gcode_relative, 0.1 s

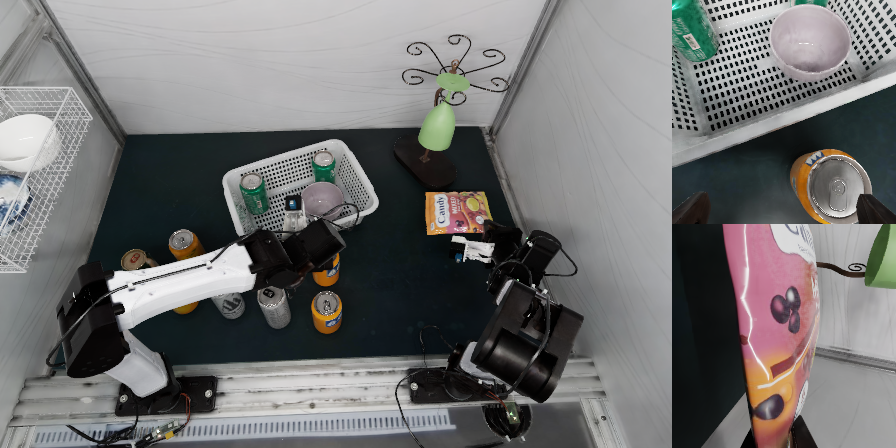R 326 -419 114, 94 4 -35, 35 5 94, 11. L 259 16 167, 67 -5 -74, -3 -100 5, 85. Camera -151 -40 892, 54 -2 -84, -4 -100 0

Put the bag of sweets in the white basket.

T1 G91 G1 X1.8 Y9.2 Z10.1 A-0.6 B1.1 C1.1 S0.0
T2 G91 G1 X1.2 Y13.2 Z2.5 A0.0 B0.1 C1.9 S85.9
